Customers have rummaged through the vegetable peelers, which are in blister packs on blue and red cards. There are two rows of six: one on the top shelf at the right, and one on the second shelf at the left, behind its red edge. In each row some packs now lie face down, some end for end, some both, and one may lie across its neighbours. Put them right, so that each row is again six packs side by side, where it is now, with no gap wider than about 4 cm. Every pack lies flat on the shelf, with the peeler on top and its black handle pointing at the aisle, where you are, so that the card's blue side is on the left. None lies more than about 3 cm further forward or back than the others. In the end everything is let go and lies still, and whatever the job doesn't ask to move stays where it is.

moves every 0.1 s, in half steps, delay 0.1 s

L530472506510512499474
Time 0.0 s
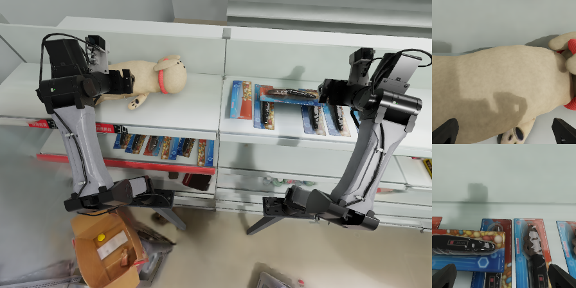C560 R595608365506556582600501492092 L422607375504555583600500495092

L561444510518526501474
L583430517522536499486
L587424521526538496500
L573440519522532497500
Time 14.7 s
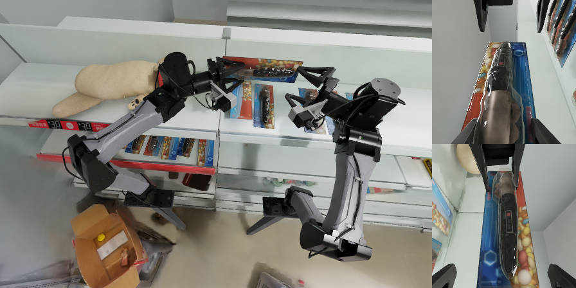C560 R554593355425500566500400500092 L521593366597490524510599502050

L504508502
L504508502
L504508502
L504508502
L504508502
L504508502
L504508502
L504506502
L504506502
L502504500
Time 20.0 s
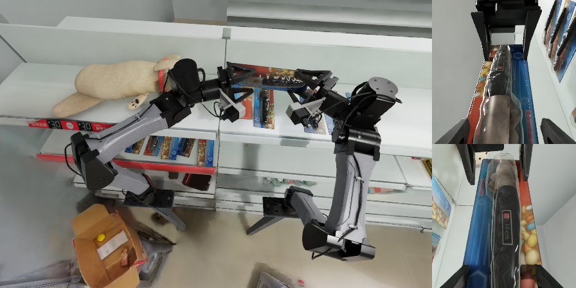C560 R555593358430500571499400499062 L528595358598491518509600504070

L437504492498500500522
L413510487496498500512
L431512486
R502502502491506509490 L460508499480500499500
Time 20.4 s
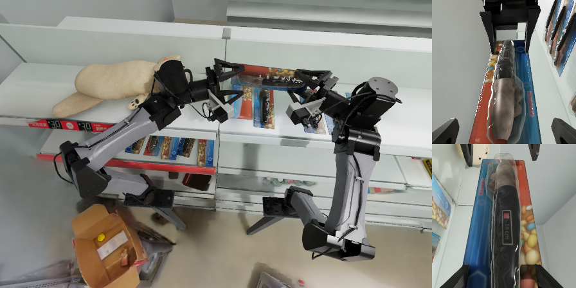C560 R555593358430500571499400499062 L518593357597488519511599506091

R502502506479514519490 L483510513464498498500
R504504506472520528490 L488512527452492497500
R511506511466526532490 L484504527445490493500
R517508511464530532490 L478492527445488489500
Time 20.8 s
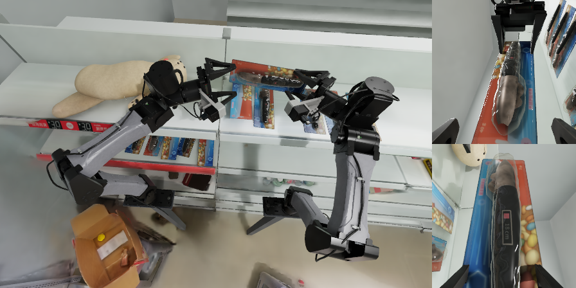C560 R554594359432503574509401512062 L514593356597489520513599492091

R519506509466532534490 L472480532445484487500
R520508505466534534490 L468472532447480485500
R522508505466534534490 L468470530447480483500
R524510504468534536490 L468476532447480483500
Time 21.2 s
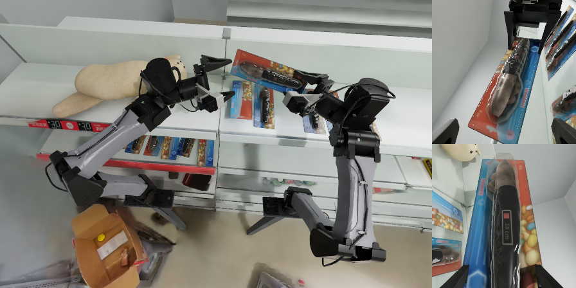C560 R555596360440506580524407526062 L512591358596489526518595473091

R524510504468536536490 L468480534447480483500
R524512502470536536490 L468482534447480481500
R526512500470536536490 L466482532447480481500
R530510500472536536490 L466482532447480479500
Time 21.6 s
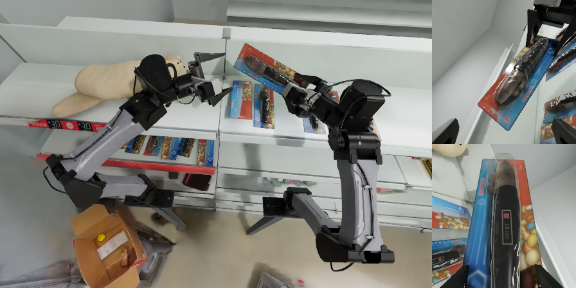C560 R556599361449513585543418538062 L509588360594490534526585454091

R530508498474538536490 L464480532449480479500
R530508496476538536490 L464482530448480477500
R528508494476538536490 L464484530448480477500
R532510494478540537490 L464484528448478477500
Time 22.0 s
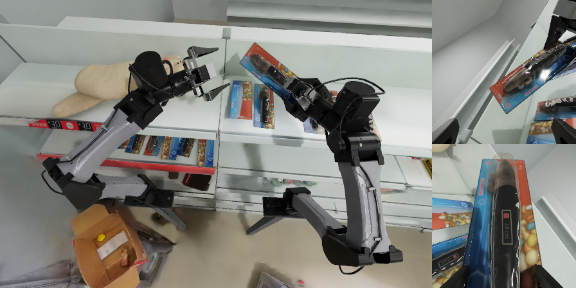C560 R558604361460522589563436544062 L505586363590491542537568436091

R532510494478540537490 L462484528450478477500
R532512494480540537490 L462486528450478475500
R532512492480540535490 L462488528450478475500
R532512492482542535490 L462490528450480475500
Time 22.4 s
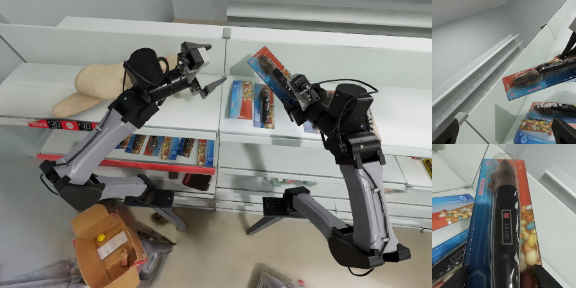C560 R559608360469529590577453542062 L502585365587492549546551427091

R532512492482542535490 L462490528452480473500
R532514492482544535490 L462492528452478473500
R532516492482546535490 L461492524452478473500
R530520492484548533490 L461490522454478471500
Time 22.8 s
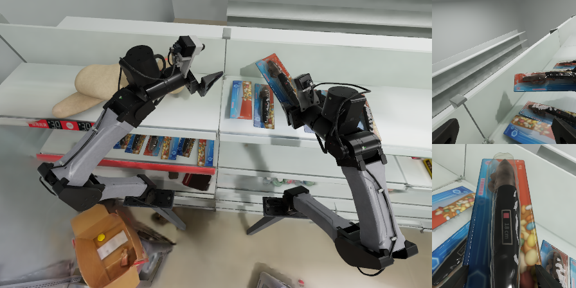C560 R561613358478538590590471533062 L498584368583495556555529422091

R530522492484548533490 L459492525454478471500
R532528494484550531490 L459496525456478471500
R532528494486552531490 L459496525456478471500
R529530490488554529490 L461496520456478471500
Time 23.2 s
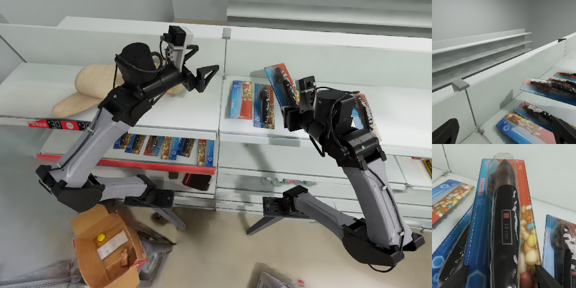C560 R563618356489546588598489519062 L494584370578498563563505422091

R529530488490556529490 L461494520456476469500
R530524494493546518490 L467494516468480476500
R530516498497534510490 L475496514479484485500
R526518500498524504490 L481498511489488491500
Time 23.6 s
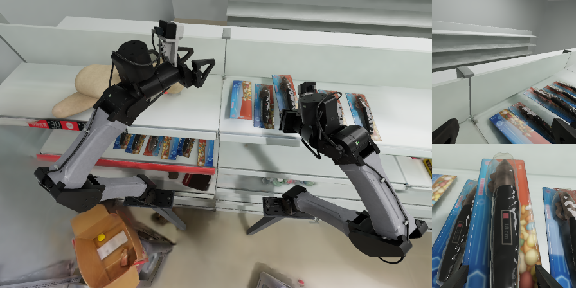C560 R564625354500555584600503498062 L491584371574501568567483428091

R518526501498516498490 L483494511494490494500
R514524503498512496490 L485492511498490496500
R512532501496508494490 L485492511498490496500
R510530501496508494490 L488490507500492498500
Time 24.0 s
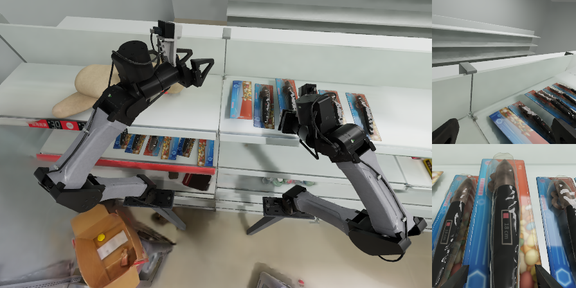C560 R565627354503557582600504494062 L490584372572502569568480429091

R510532501496506492490 L490492505
R510528501496506492490 L496496502
R510522501498506494490
R510522501498506494490
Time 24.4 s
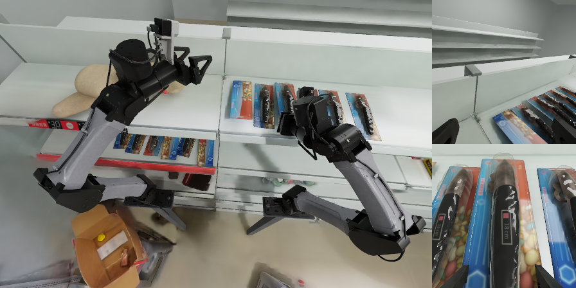C560 R565631354504560580600503493062 L489583372570501571570480432091

R510526501498506492490
R510528501498506492490
R510522501498504492490
R510514501500504494490
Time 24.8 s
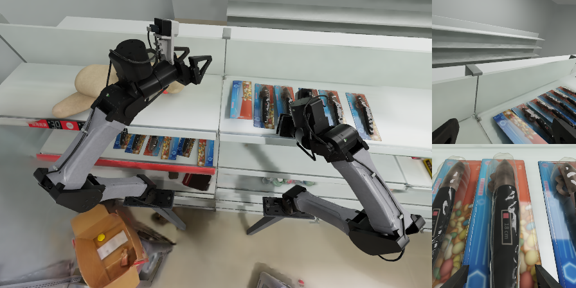C560 R565633353505561579600503492062 L489583372570501572570480432091

R510510503502504494490
R510508503502504494490
R510508503502504494490
R510508503502504494490
R510506503504504494490
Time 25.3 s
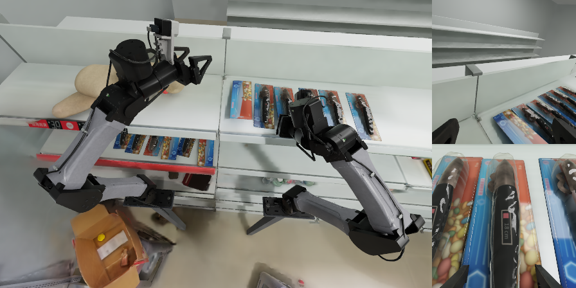C560 R565634353505562578600502492062 L489583372570501572570480432091

R508500503504504496490
R504500502
hold
hold
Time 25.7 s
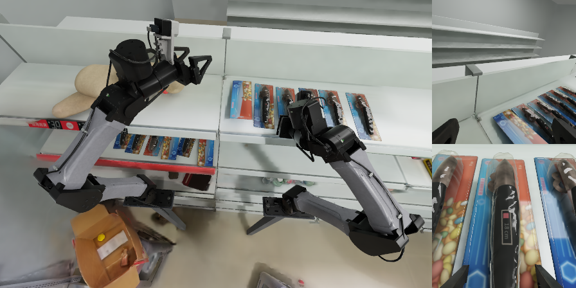C560 R566635353508561579599500490062 L489583372570501572570480432091

hold
hold
hold
R498500500500498502516
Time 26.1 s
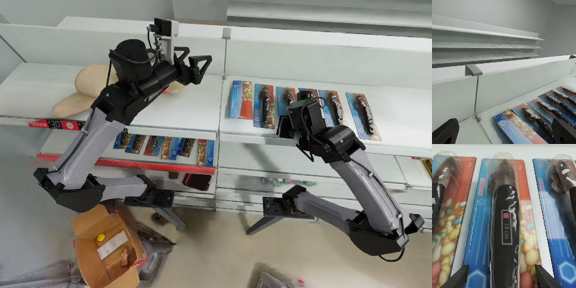C560 R567635354509561579599499489062 L489583372570501572570480432091

R498500500500498502516
R498500500500498502515
hold
hold
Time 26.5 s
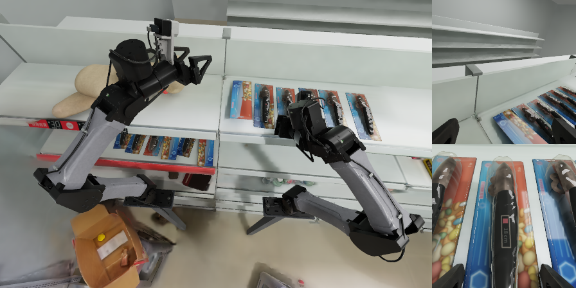C560 R567635354509560579599499489077 L489583372570501572570480432091

R496498500
R496500500
R496476494
R495450488
R497428482
R498422476
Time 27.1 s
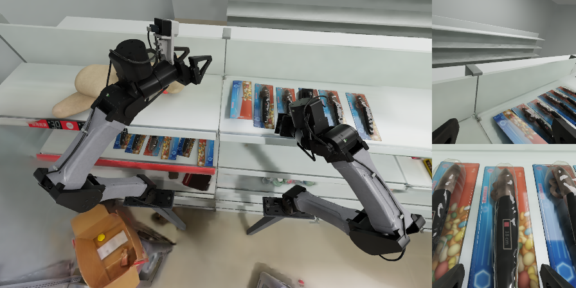C560 R565628353505558581600502492077 L489583372570501572570480432091

R481448491494502496514
R464472508492502493514
R447488525491502491508
R467496520493506490500
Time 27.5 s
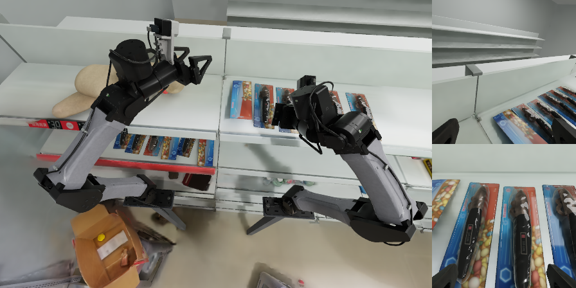C560 R559620354501559581600504496090 L489583372570501572570480432091

R465486518500508494500
R463476514504508496500
R445470521506506496500
R463484518504506494500
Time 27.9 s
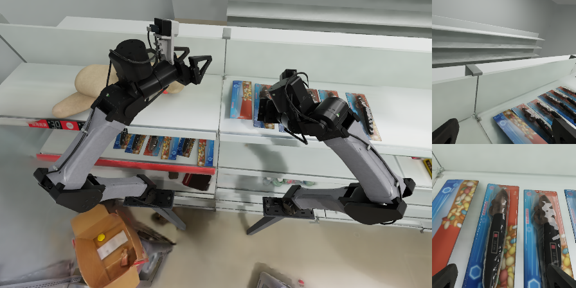C560 R548619358499560580600503499090 L489583372570501572570480432091

R463492514503508492500
R455490513506508494500
R441486514508506494500
R457492513506508494500
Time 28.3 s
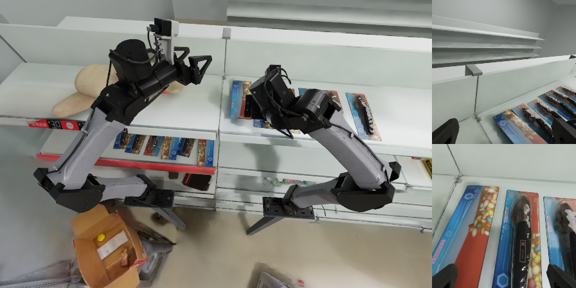C560 R537617360498559581600502501090 L489583372570501572570480432091

R469496510503508492500
R476494507506508494500
R476496506506508494500
R480502503503508492500
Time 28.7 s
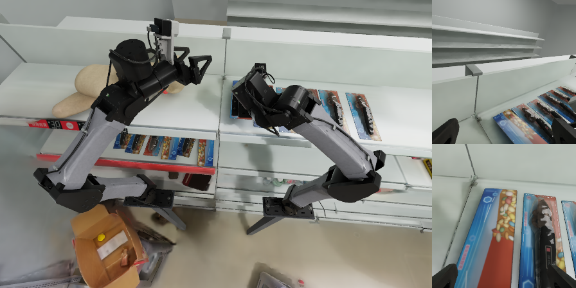C560 R528618362497558581600501502090 L489583372570501572570480432091

R484500505503508492500
R490498505503508492500
R494498504503508492500
R496498502503508492500
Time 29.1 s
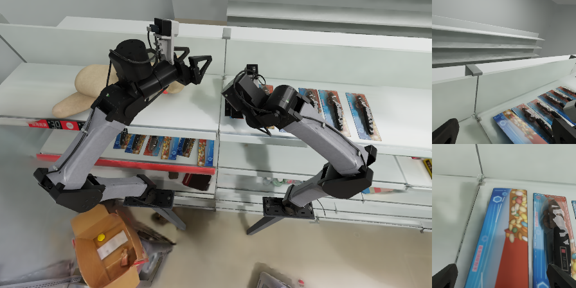C560 R524618362498558581600502502090 L489583372570501572570480432091

R494498502503506490500
R494500502503506490500
R500500502503506490500
R506500502503508490500
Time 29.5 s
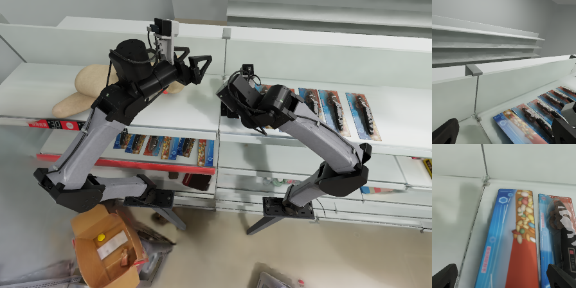C560 R522619363497558582600501502090 L489583372570501572570480432091

R510498501503508492500
R510498501503508492500
R510498501501506490500
R510498501501506490500
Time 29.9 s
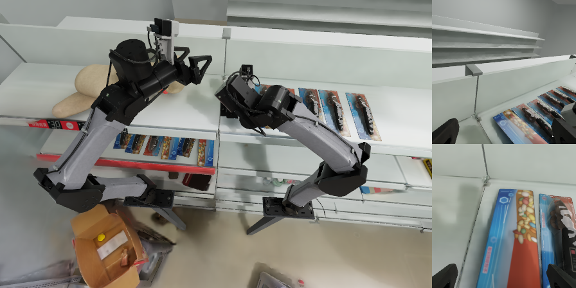C560 R521619363498557582600501502090 L489583372570501572570480432091

R510498501501504492500
R510500499502504494500
R508500498
R504500498
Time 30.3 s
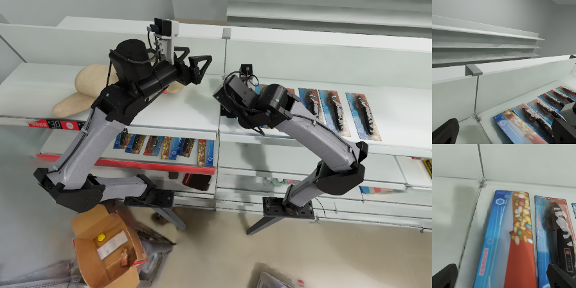C560 R522618363502556583600498499090 L489583372570501572570480432091

hold
hold
hold
hold
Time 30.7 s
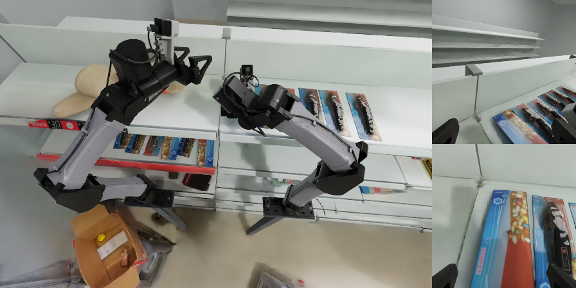C560 R523618363503556583600497499090 L489583372570501572570480432091

R498520496494504500500
R498536492492506502500
R499540490490508501500
R501546488490508501500
R503546488490508499500
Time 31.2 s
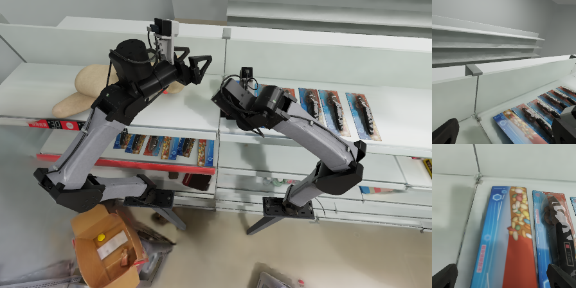C560 R523621362504558582600499496090 L489583372570501572570480432091

R503548488488506497500
R503542488490506497500
R501538490490504497500
R501540490490504497500
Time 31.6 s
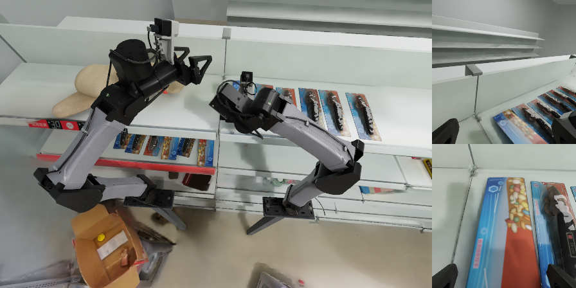C560 R523624361507560580600500492090 L489583372570501572570480432091

R503540490490504497500
R503540490490504495500
R501532490492502495500
R501526492492500495500
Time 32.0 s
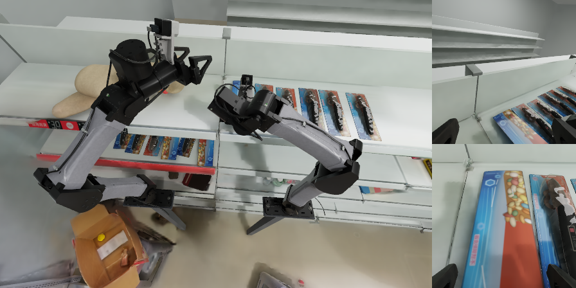C560 R523627360508561579599500489090 L489583372570501572570480432091

R502522494494498494500
R502522496494498494500
R502522496494498494500
R504522496494498494500
R504522494494498494500
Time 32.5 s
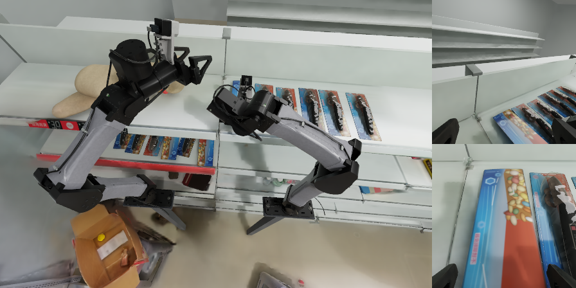C560 R523628360509561578599499489090 L489583372570501572570480432091

R502516496494498496500
R502508496
R500504496
hold
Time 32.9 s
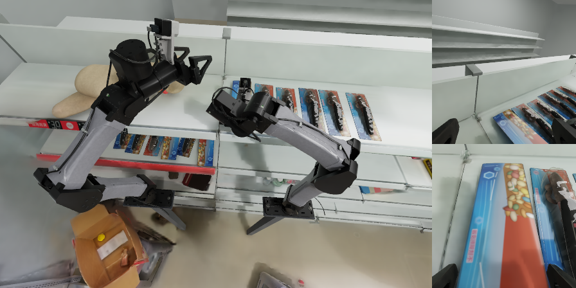C560 R523629359510562577599498489090 L489583372570501572570480432091

hold
hold
hold
hold
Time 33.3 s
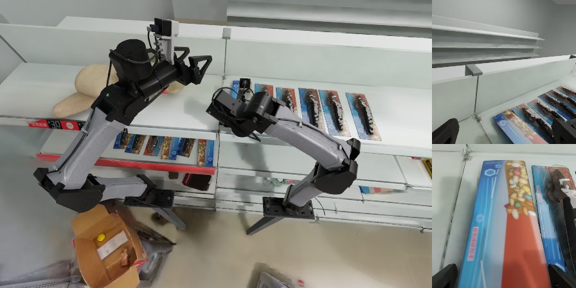C560 R523630359509563577599498490090 L489583372570501572570480432091

hold
R502498500500500500460
R502498500500500500460
R502498500500500500460
